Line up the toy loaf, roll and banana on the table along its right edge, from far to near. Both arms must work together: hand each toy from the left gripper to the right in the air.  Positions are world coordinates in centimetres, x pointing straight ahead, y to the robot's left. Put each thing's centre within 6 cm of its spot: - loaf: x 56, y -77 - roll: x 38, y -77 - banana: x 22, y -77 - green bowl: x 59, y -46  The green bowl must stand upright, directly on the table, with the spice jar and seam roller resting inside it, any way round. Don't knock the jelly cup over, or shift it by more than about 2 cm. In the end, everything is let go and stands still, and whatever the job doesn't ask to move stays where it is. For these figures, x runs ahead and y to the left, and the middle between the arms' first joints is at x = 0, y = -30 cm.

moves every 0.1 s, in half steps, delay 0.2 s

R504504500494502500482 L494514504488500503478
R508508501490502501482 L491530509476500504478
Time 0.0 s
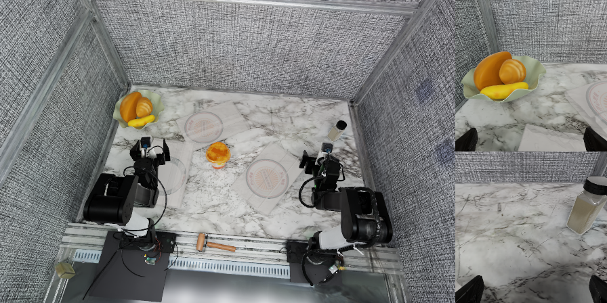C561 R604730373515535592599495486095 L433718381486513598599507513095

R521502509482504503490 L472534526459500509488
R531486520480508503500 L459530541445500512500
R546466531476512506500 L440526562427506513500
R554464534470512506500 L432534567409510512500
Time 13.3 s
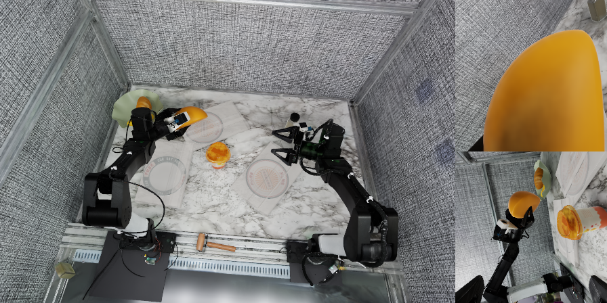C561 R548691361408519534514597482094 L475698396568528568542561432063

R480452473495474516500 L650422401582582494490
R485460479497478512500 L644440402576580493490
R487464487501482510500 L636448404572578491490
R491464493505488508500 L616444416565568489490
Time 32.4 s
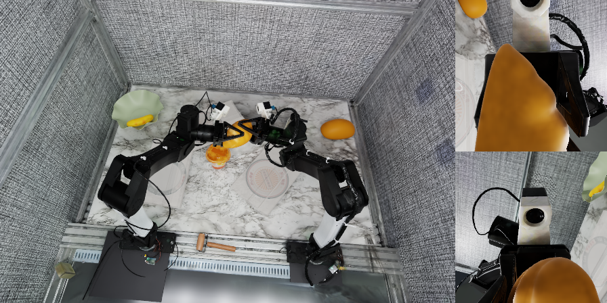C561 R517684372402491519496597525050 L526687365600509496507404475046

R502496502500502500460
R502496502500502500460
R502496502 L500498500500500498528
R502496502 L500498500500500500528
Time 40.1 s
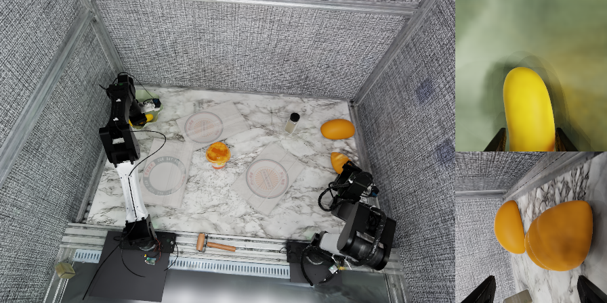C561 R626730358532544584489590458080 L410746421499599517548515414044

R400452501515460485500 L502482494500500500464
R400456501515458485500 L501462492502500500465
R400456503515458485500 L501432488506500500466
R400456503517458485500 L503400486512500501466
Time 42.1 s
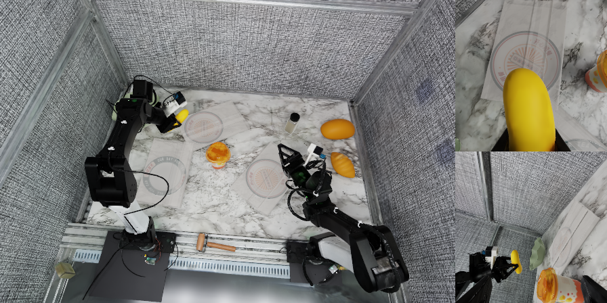C561 R554698360448499585528594518080 L466705392551578537556502417034

R423424495536474500500 L664414433491534432490
R431432495532478500500 L663412429487538433490
R443442494528482500500 L657412427484542437490
R449448493524484500500 L651420427478544441490
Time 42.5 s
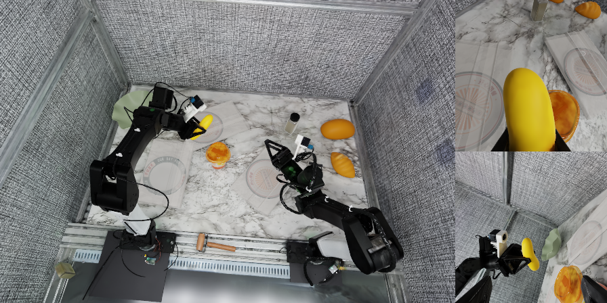C561 R542691362437489577525591533080 L492700382576562522543479412034

R461458493520488501500 L630432437476542450490
R470462494516490501500 L611444450477538457490
R479468493514492501500 L578444469486528467490
R483472493512494501500 L555440482496520474490
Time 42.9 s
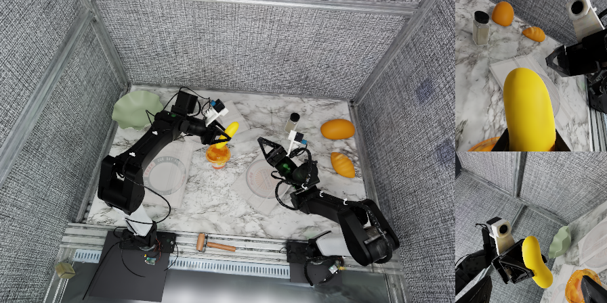C561 R536687362432484572523588541080 L518696368590543494516455412034

R485474493512494501500 L530440492504514478490
R485476493510494501500 L516446499509510481490
R486476495510494501500 L508454501511508485490
R490478495508496501500 L508456501511506485490
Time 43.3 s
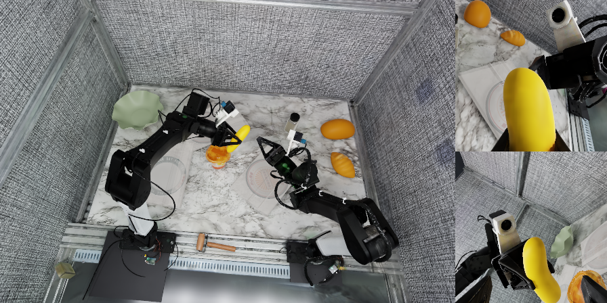C561 R535686362432483571523588543080 L524693366592537487509448415034

R494486496506498500500 L506458502511506487490
R498494498 L506458502511506487490
R500498498 L504462500511506489490
L502472500509504491490
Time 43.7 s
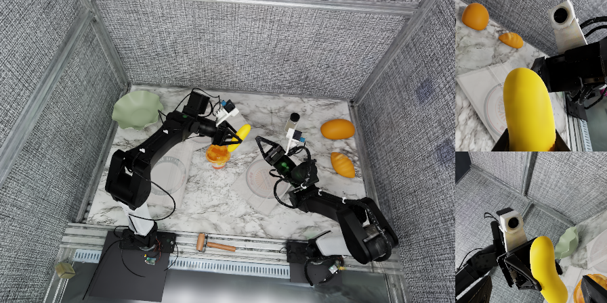C561 R534684361430480569521586546080 L525692366592536486507448415034

L500486498506502496490
L500492498
L498494498
L498496498
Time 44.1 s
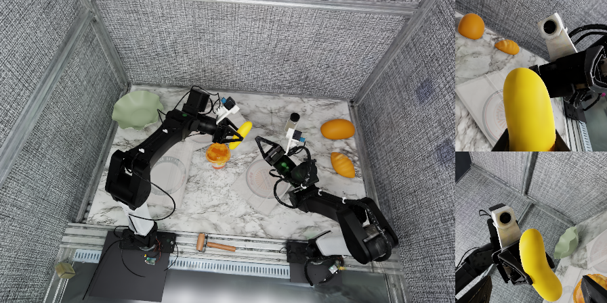C561 R534684361430480569522586547080 L526689366594532485503451413034

L498496498
L498496498
L498496498
L498496498
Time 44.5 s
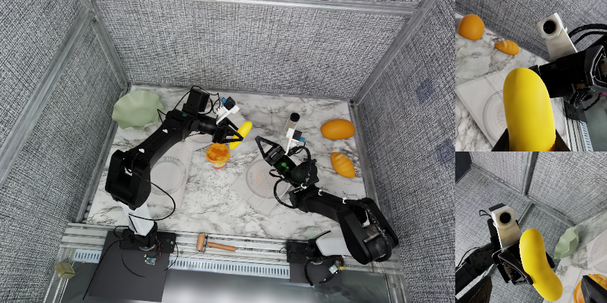C561 R534684361430480569522586547080 L526688366594532485503451413034

hold
hold
hold
hold
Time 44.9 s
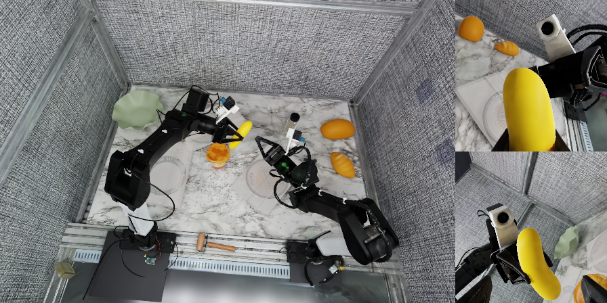C561 R534684361430480569522586546080 L526687366594532486503452412034

hold
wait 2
R490498507500498498482
R483496515498496494482
R466484532499496492490
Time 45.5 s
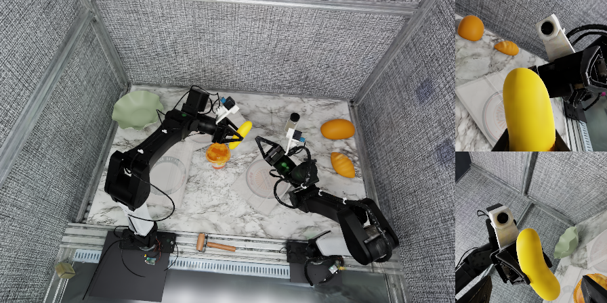C561 R534684361430480569522586546076 L526688366594532485503452412034

R453478545501496490500
R447488548499496490500
R451506547495498492500
R465520539493500492500
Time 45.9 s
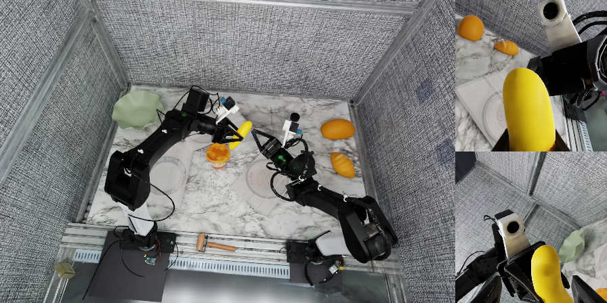C561 R528676366428478566521583551063 L526688366594532485503452412034

R472522530494500494500
R483518519496502496500
R493518515
R497518512
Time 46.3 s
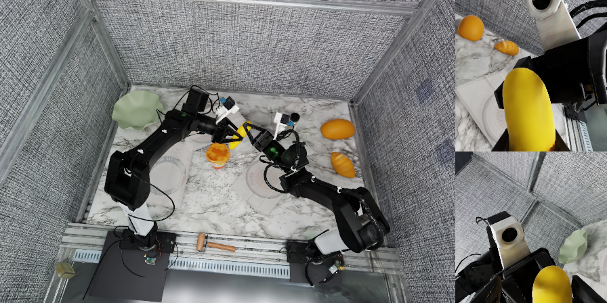C561 R523676369426480565522583550063 L525688366594532486503452412034

R499518512
R499518512
R499518512
R499514510496502498460
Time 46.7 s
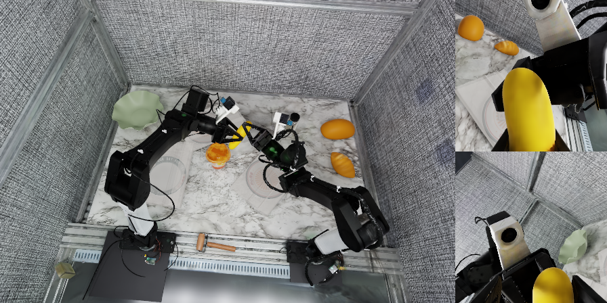C561 R522676370426481565522583550063 L525688366594532486503452412034

R500506506498502500460
R500500502500500500460
R498494498502498500469
R498494498502498500470 L500504502
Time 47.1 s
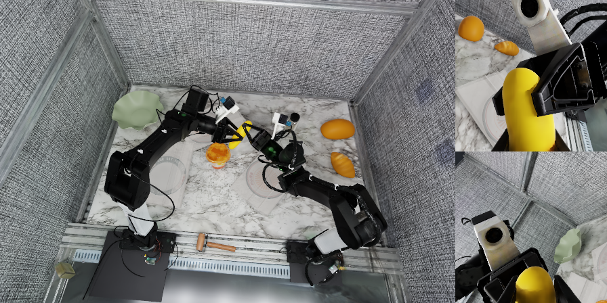C561 R522679371428483567524585547032 L525687366594532486503452412034

R498494498502498502470
R500494498 L500504502
R500494498 L500504500500500500528
R500494500 L500504500500500500528
R500494500 L500504500500500500525
L500502500
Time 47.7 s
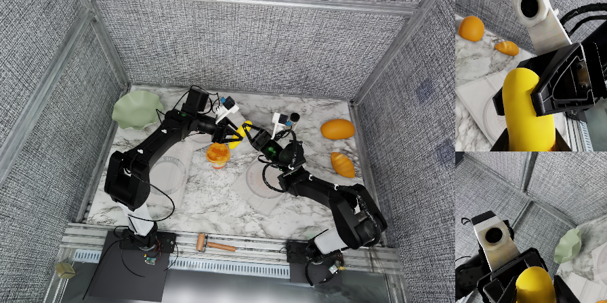C561 R522679371428483567524584548031 L525687366594532486503452412048

hold
R500504498
R513510487 L490502497496502500500
R526518476496498498490 L478500496492502503500
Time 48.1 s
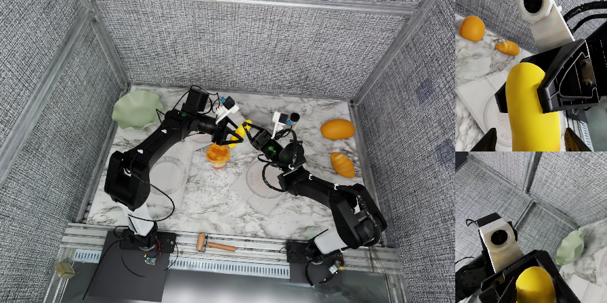C561 R522678371428482566524584549031 L525687366594532486503452412061

R557542458484502495490 L459500491492500507500
R584556444471506492490 L443494488493500511500
R624570431447522492490 L439506460491496521500
R643590426425532489490 L443516430490496533500
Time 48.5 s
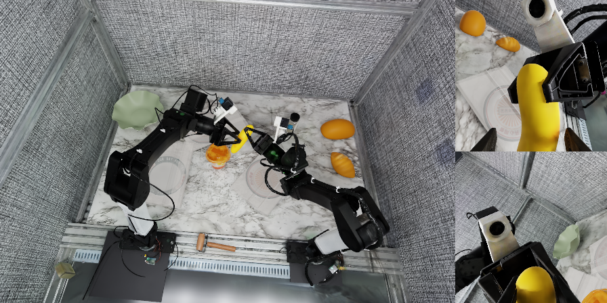C561 R526682367427486567525585546031 L522689366593535486505450413061

R653606425411542492490 L448540387489496549500
R653626429399550493490 L450562363486498561500
R648646436393556495490 L457582347485504569500
R644654436390560498490 L457592349487506575500
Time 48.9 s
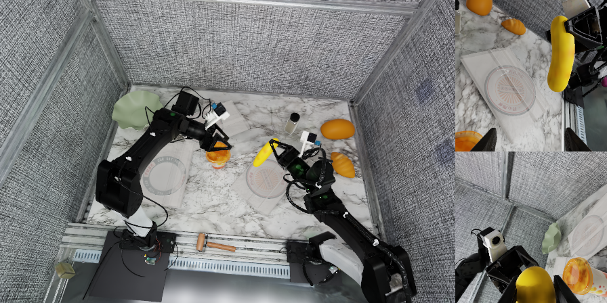C561 R551683354440504580530593519031 L513692354585551487517450415061

R640634436396564501490 L458596353493510577476
R638610434404568507490 L456596357499514578476
R632596431412570510490 L458590361509522578486
R629592427417572512490 L459588367519528575500
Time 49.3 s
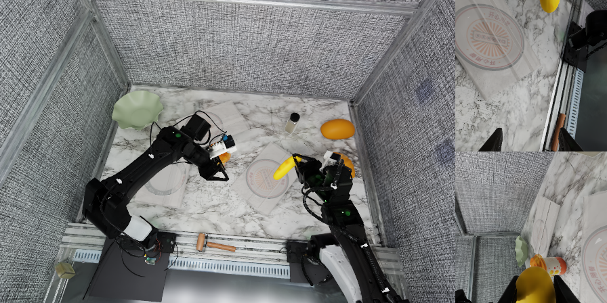C561 R569696348462536585528592473031 L511703331565573479524455414044

R623586425421574513490 L459584375529534568500
R617582428423574515490 L460582384536538562500
R613582428427576517490 L463574396542540551500
R611576426431576519490 L465568406545542543500
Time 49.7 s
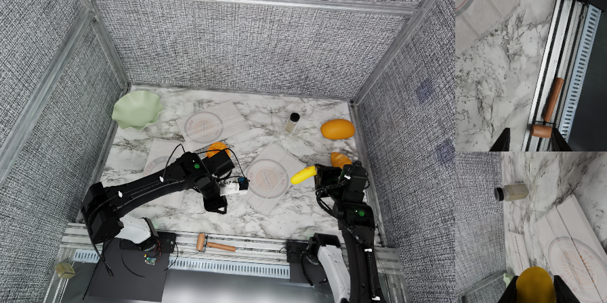C561 R592705341491567574502574433031 L508717304528593478511474404037

R609572426433578521490 L469560426540536533500
R609568426435578521490 L474554444536530528500
R607568426437576522490 L480540467527518520500
R605568425438576524490 L483530481521510515500
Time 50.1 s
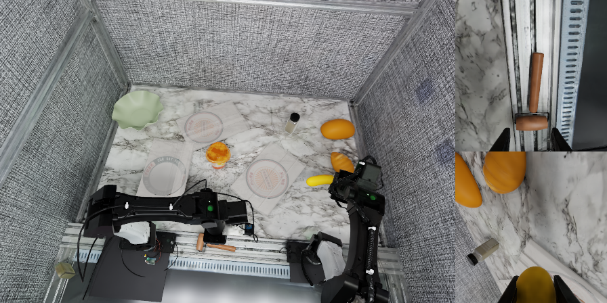C561 R608714335506585553470552420031 L506725287510599489487490401037

R605572423440574526490 L484520497515500511500
R605574427442572528490 L484516505509496509500
R592582434448562526490 L485514509507496510500
R576584443455552523490 L484514507505496510500
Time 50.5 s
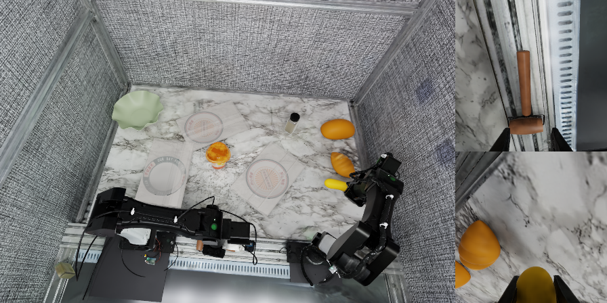C561 R627726329508597523434522428031 L505727283506600497480498402037

R543574457469532514490 L482514507505496510500
R520564469478520508490 L482512505505496510500
R500546472484510505490 L484510505503496510500
R490540467484508505490 L488506503503498508500
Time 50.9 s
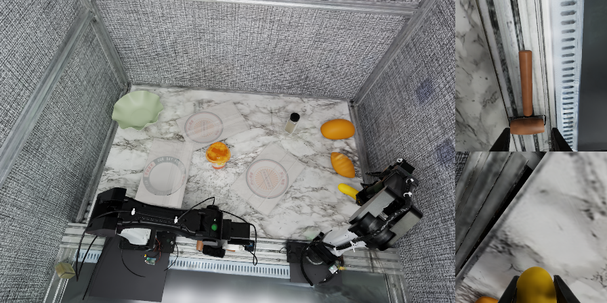C561 R641739326501600505417503444031 L505728283506600498480499402037

R481530461482506507490 L490502501
R477522459483504509490 L494500500
R477514461483504509490
R477512459483504509490
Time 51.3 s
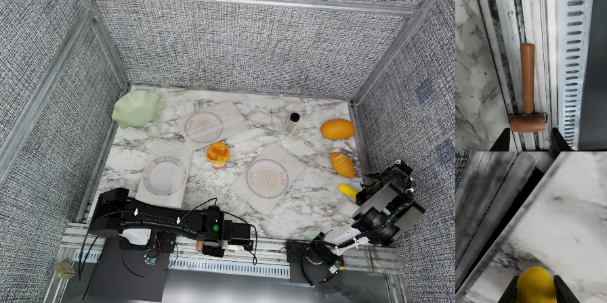C561 R643743327502600506416505446031 L503729284502600499482500402037

R475512460483504509490
R475512460483504509490
R475512462485502509490
R480508469486502507490
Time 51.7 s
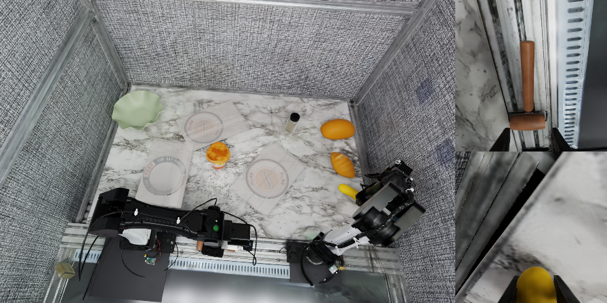C561 R643744326502600504416504446031 L503729284501600499482500402037

R487504479492502505490
R495500488
R498498496
hold
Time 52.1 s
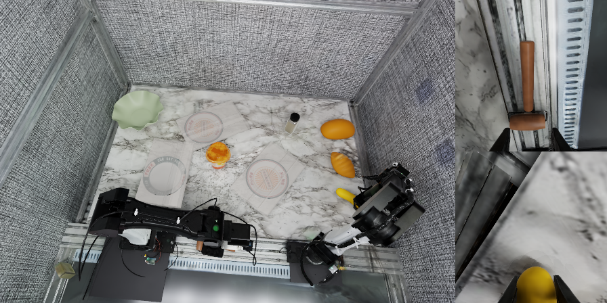C561 R640745323499600499415498447031 L503729284501600499482500402037

hold
R502498504
R502498504
R502498504
R502498504
R502498504
R502498504
R502498504
R502498504
R502498504
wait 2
R500498502500500500528 L508512501500500496500
R500498502500500500528 L514526503499500492500
R498490498500500502524 L516564505499502492500
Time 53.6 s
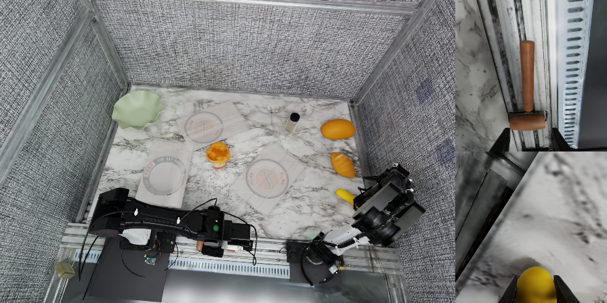C561 R640745322498600498415498447032 L503729284502600499482500402037

R496484496498500502500 L509596509
R494464496 L503604508
R494444498 L506590506500502498500
R493432509502488500500 L508562505
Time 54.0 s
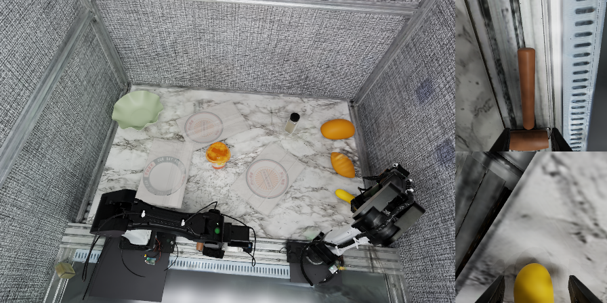C561 R640745322498600498415497447057 L503739284502600499481500402037

R485428517502478498500 L506546506500500496500
R472440530504462496500 L502528506
R461448543506448494500 L500516506
R457456549507438491519 L496510506
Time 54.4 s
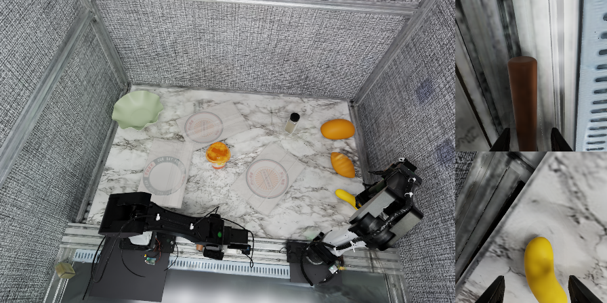C561 R640734325501600501419502442057 L504749284502600499479500402037

R460460553507432489519 L492508507
R462464559509430487510 L490508507
R462468561511428485500 L490510507
R462470565513428483500 L490508505500498502463
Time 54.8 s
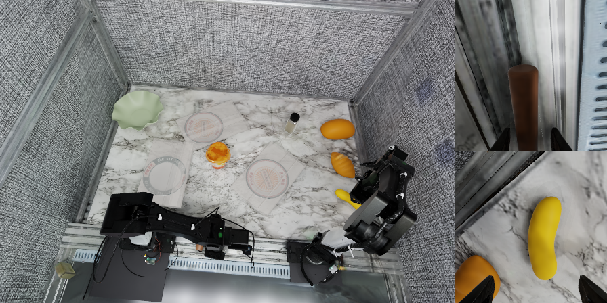C561 R634729331505600505437507422076 L504749284503600499479500402037

R465470569515426483500 L494504502500500502463
R465470573517426481500 L486480501500500504484
R465470577519426481500 L476460502501500508484
R463470581521426479500 L470414502501500508484
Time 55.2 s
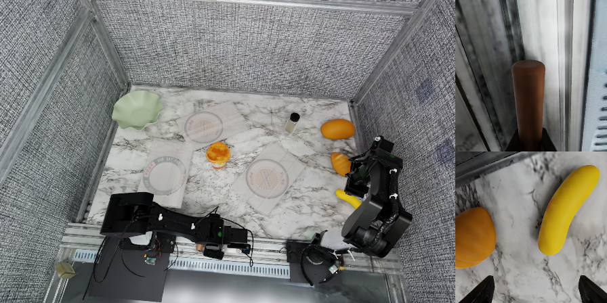C561 R625725340508599512473514405076 L503750285502600499480500402017

R462468585521428479500 L472370502
R460468587522428476500 L472366526500480494490
R460468589524428476500 L455388549500460494490
R460472591524428474500 L427430581498430496490
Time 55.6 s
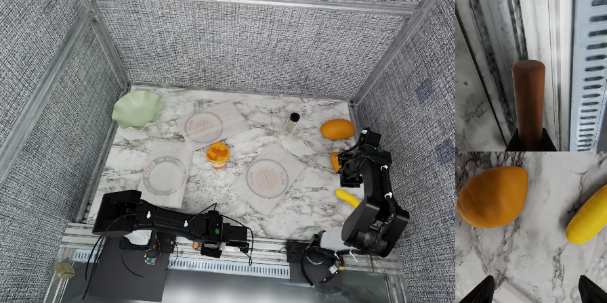C561 R619723348510597520504520402076 L501739285501600499480500402017

R458472593524428474500 L418452594498410498490
R455472597526428474500 L421466598498396494490
R455474599526428472500 L420478596497392492490
R453478601526430472500 L426486591497392492490
